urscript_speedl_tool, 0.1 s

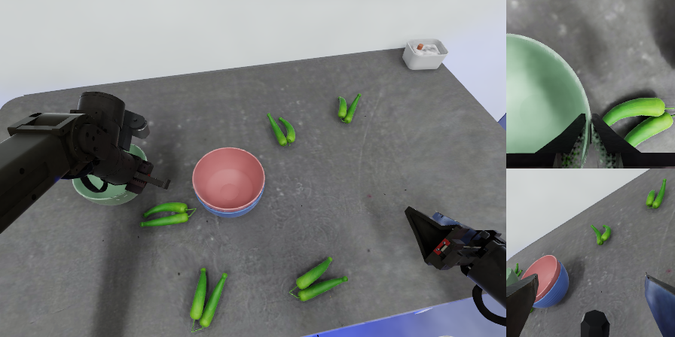R 257 406 202, -43 26 86, 78 59 21, 88. L -227 508 335, 4 93 36, 93 9 -34, 4. Camera 607, 0 81 58, 100 0 0

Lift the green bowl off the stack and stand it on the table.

speedl(in_tool([0.000, 0.000, 0.000, 0.00, 0.00, 0.00]), a=5) # right
rq_move(0) # right
speedl(in_tool([-0.010, 0.000, 0.022, 0.00, 0.00, 0.00]), a=5) # left
rq_move(255) # left
